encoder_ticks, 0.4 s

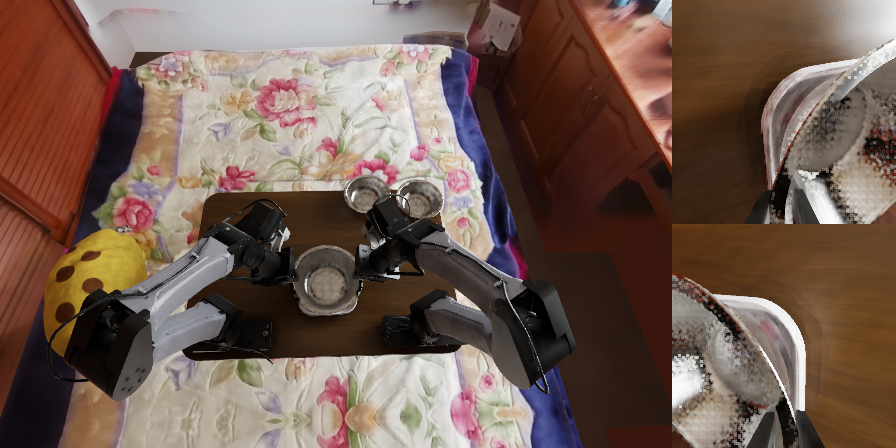R joints 30 57 29 -46 -22 34, 123 -78 64, 2 46 -89, 0 -89 -46, 14. L joints -33 56 29 -46 24 -36, 119 80 64, -1 -47 -88, 1 -88 47, 13. Camera -195 -5 890, 48 -2 -87, -3 -100 1
2387,2693,2380,1522,1798,2431,14,1678,2686,2375,1520,2322,1642,13

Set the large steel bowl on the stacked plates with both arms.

2384,2701,2382,1510,1786,2424,42,1677,2685,2373,1519,2322,1639,42
